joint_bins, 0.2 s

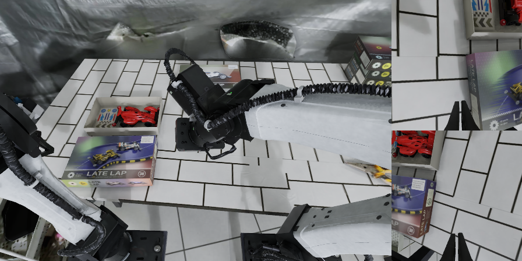R joints 49 73 49 -35 6 39, 217 36 114, 41 32 -85, 20 -94 -26, 4. L joints 62 97 65 -58 30 62, 211 407 75, 44 -24 -86, -6 -97 24, 3. Camera -107 3 549, 63 3 -77, 3 -100 -2

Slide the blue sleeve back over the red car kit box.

144 146 133 138 136 141 9 131 130 120 135 128 133 10
